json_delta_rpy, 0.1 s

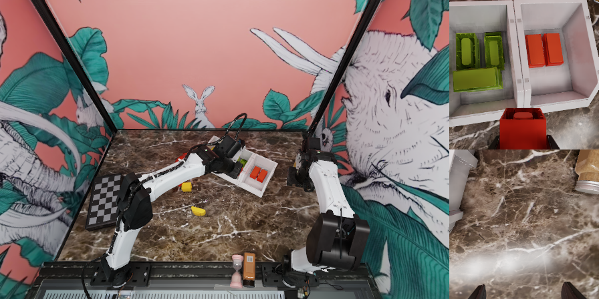R 298 -355 163, 23 -5 -97, -18 -98 1, 55. L 367 -115 162, 39 -42 -82, -60 -79 12, 31. Camera -118 -61 887, 63 -1 -77, 0 -100 1

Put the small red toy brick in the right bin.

{"left": {"position": {"x": 1.7, "y": -13.8, "z": -6.0}, "rotation": {"roll": -0.5, "pitch": -0.1, "yaw": 0.5}, "grip": 0.00}}
